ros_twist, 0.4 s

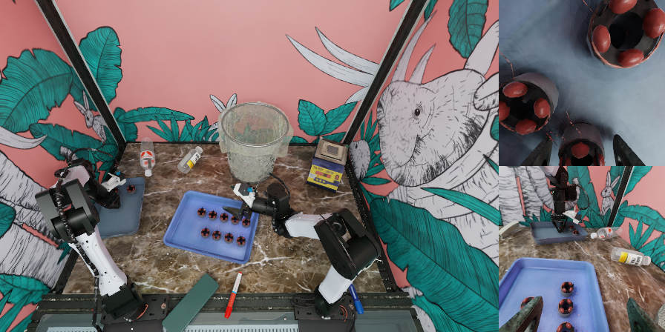R 321 12 169, 34 93 -15, 94 -33 13, 80. L 383 512 17, 11 -7 -99, -45 -89 1, 54. Camera -125 -23 900, 63 -4 -77, -1 -100 4

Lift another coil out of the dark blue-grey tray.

right_twist: {linear: {x: 0.000, y: 0.000, z: 0.000}, angular: {x: 0.00, y: 0.00, z: 0.00}}
right_gripper: {position: 0.080}
left_twist: {linear: {x: 0.001, y: 0.001, z: 0.011}, angular: {x: 0.00, y: -0.01, z: 0.00}}
left_gripper: {position: 0.022}
